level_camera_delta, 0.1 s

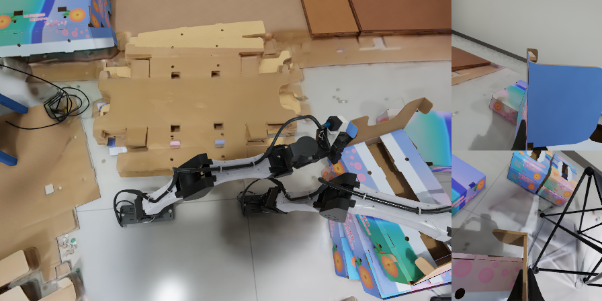R 683 633 17, 84 55 5, 31 -40 -86, 3. L 396 681 316, 92 -13 37, 31 -33 -89, 3. Camera 1017, 3 93 36, 100 -3 0

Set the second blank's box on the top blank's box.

R501504498500501501497 L499500500500500499497
